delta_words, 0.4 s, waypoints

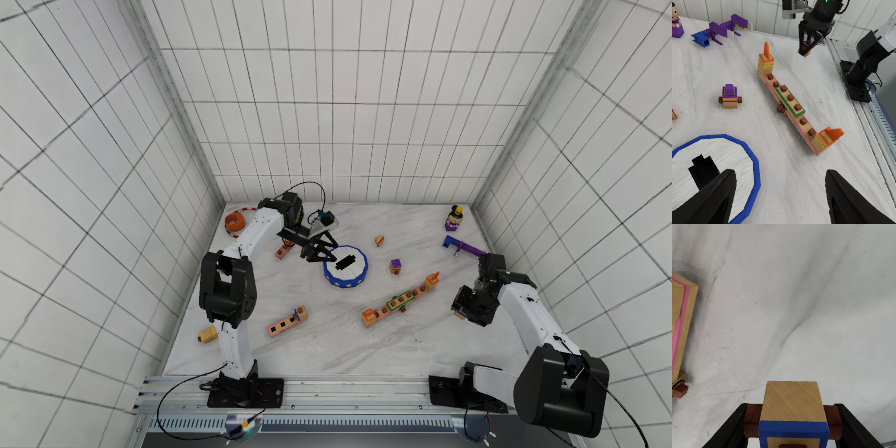R 389 806 332, -8 99 13, 81 14 -56, 53. L -5 668 461, 86 47 -17, -8 -21 -97, 57. Camera 893, 0 76 65, 100 0 0

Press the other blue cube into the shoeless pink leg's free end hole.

R left 140 up 54 away 58 tipaway 15 ccw 6 tipleft 23 close 41 L right 35 down 34 near 15 tipaway 7 cw 4 tipleft 3 close 1
